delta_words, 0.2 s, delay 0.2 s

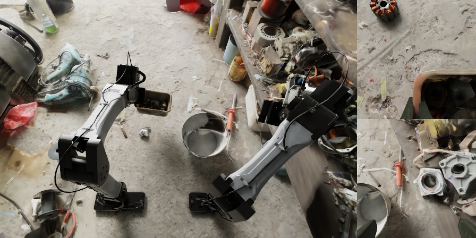R 329 528 319, 15 80 57, 96 1 -27, 92. L -172 691 509, 3 83 56, 100 2 -7, 8. Camera 858, 1 87 49, 100 -2 0

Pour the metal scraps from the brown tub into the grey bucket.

R right 0 tipaway 0 L right 76 up 82 near 9 tipaway 4 cw 22 tipleft 17 close 8
